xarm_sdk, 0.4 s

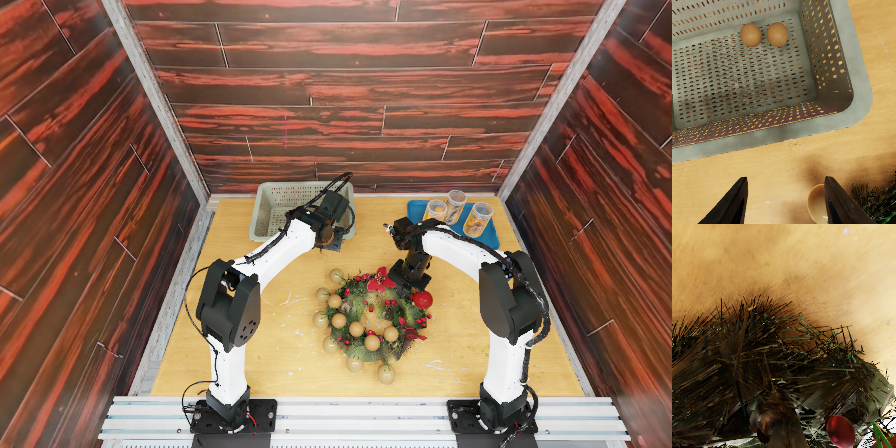R 296 -126 67, -18 15 -97, -61 -79 -1, 0. L 432 95 153, 53 -1 -85, -17 -98 -9, 56. Camera -126 55 892, 64 1 -77, 0 -100 -1
right.set_servo_cartesian([295.8, -126.2, 67.2, -179.3, 13.4, -37.3])
right.set_gripper_position(0)
left.set_servo_cartesian([432.2, 95.0, 153.0, -173.6, -31.6, -13.2])
left.set_gripper_position(512)

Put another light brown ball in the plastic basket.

right.set_servo_cartesian([296.8, -129.8, 37.4, -180.8, 12.8, -37.3])
right.set_gripper_position(5)
left.set_servo_cartesian([359.3, 86.9, 159.9, -176.5, -25.6, -11.0])
left.set_gripper_position(514)
